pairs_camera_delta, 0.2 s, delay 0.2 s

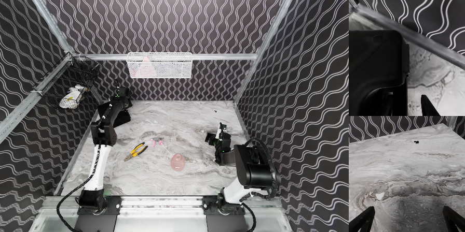R 269 123 859, 7 -39 92, 98 20 0, 93. L -396 -80 1033, -34 6 94, 86 -39 33, 40. Camera 799, 0 -63 -78

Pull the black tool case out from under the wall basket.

L: position x=+10 y=+2 z=-5 rotation rx=+0.2 ry=-1.9 rz=-0.6 grip=-35
